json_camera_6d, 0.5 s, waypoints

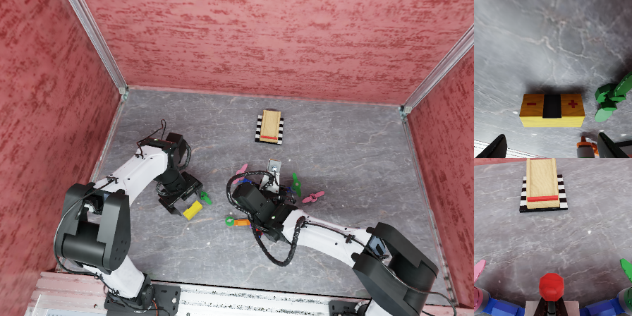R 99 67 806, 18 -49 85, 98 20 -8, 7. L -149 141 798, 23 66 72, 69 -63 35, 75. Camera 827, 1 -47 -88
{"right": {"position": [0.099, 0.067, 0.806], "rotation": [0.133, -0.846, -0.517, 0.976, 0.204, -0.082], "gripper": 0.007}, "left": {"position": [-0.149, 0.141, 0.798], "rotation": [-0.684, -0.414, 0.600, 0.691, -0.631, 0.352], "gripper": 0.075}}

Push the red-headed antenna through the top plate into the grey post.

{"right": {"position": [0.100, 0.067, 0.806], "rotation": [0.137, -0.846, -0.516, 0.975, 0.207, -0.082], "gripper": 0.030}, "left": {"position": [-0.149, 0.141, 0.798], "rotation": [-0.685, -0.414, 0.600, 0.691, -0.631, 0.353], "gripper": 0.076}}
